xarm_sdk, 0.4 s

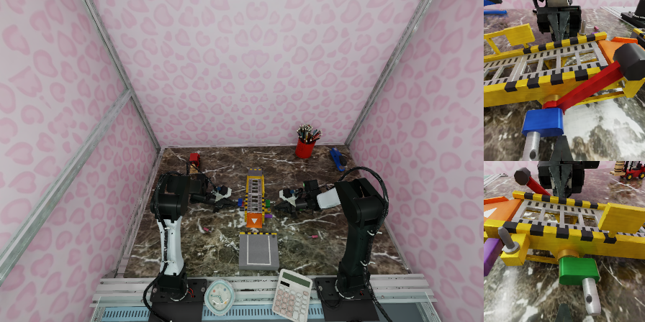R 325 -94 19, 7 93 -37, 99 -9 -5, 0. L 336 106 32, -10 -94 -32, -99 10 2, 0. Camera -122 59 876, 65 1 -76, -1 -100 -2
right.set_servo_cartesian([324.7, -93.7, 18.6, -172.2, -68.1, 77.4])
right.set_gripper_position(0)
left.set_servo_cartesian([336.1, 106.4, 32.3, 177.0, -71.4, -93.2])
left.set_gripper_position(0)

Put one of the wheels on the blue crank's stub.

right.set_servo_cartesian([333.4, -148.4, 47.5, -167.0, -64.1, 66.4])
left.set_servo_cartesian([339.8, 155.8, 46.1, 178.6, -60.5, -93.4])
